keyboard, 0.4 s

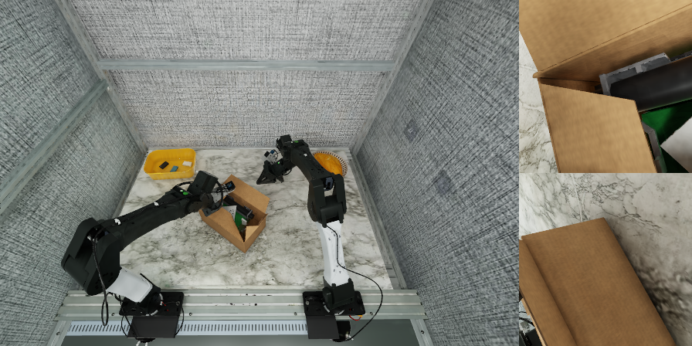R 2 740 557, -74 66 -11, 66 75 9, 0. L -177 745 470, 13 81 57, 53 43 -74, 0. Camera 873, 0 78 63, 100 0 0

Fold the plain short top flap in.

L> a14 r26 w7 q1 l1
